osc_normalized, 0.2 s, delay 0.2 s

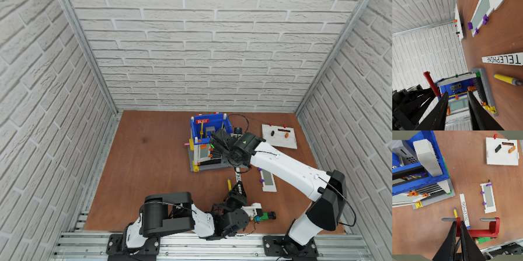R 284 -94 202, 45 -17 -88, -18 -98 10, 5. L 199 -109 126, 93 -33 -12, -4 24 -97, 32. Camera -121 68 897, 62 0 -78, 1 -100 1

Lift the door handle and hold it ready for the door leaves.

[0.000, 0.000, 0.000, 0.000, 0.000, 0.000, 1.00, 0.027, -0.014, 0.074, -0.111, -0.044, 0.051, 0.29]
